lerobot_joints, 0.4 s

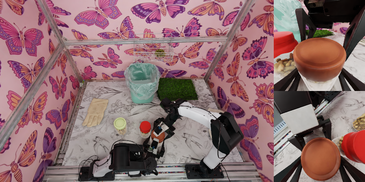R joints 32 99 68 -63 -37 -99, 187 -63 107, -38 47 -79, 75 66 3, 82. L joints -87 125 30 84 -61 -9, 168 -48 63, 90 -42 -10, -43 -90 -1, 84. Camera -109 66 893, 63 0 -77, -2 -100 -2
{"right_j1.pos": 32.0, "right_j2.pos": 99.4, "right_j3.pos": 68.4, "right_j4.pos": -63.0, "right_j5.pos": -36.6, "right_j6.pos": -99.5, "right_grip.pos": 87, "left_j1.pos": -87.2, "left_j2.pos": 124.8, "left_j3.pos": 29.9, "left_j4.pos": 84.3, "left_j5.pos": -60.8, "left_j6.pos": -9.2, "left_grip.pos": 89}

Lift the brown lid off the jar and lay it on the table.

{"right_j1.pos": 32.3, "right_j2.pos": 99.4, "right_j3.pos": 73.4, "right_j4.pos": -72.8, "right_j5.pos": -37.0, "right_j6.pos": -103.7, "right_grip.pos": 46, "left_j1.pos": -87.7, "left_j2.pos": 124.8, "left_j3.pos": 29.8, "left_j4.pos": 83.2, "left_j5.pos": -57.7, "left_j6.pos": -10.1, "left_grip.pos": 45}
